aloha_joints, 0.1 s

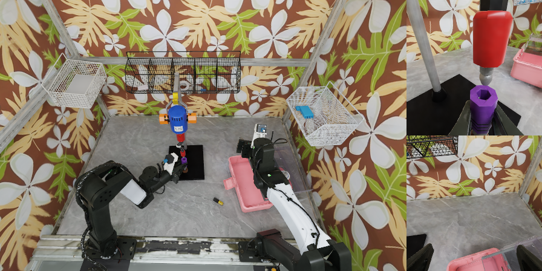R joints 13 60 44 -4 15 9, 367 -265 249, 94 -5 -34, -7 -100 -5, 94. L joints -35 109 26 79 9 0, 340 33 105, 71 -70 -8, -70 -71 2, 25. Camera -127 -66 871, 64 1 -77, 2 -100 0
[-0.610, 1.906, 0.454, 1.376, 0.164, -0.001, 0.26, 0.222, 1.044, 0.776, -0.066, 0.257, 0.154, 1.00]

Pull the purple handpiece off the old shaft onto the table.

[-0.605, 1.922, 0.457, 1.414, 0.169, -0.004, 0.12, 0.222, 1.044, 0.776, -0.066, 0.257, 0.154, 1.00]
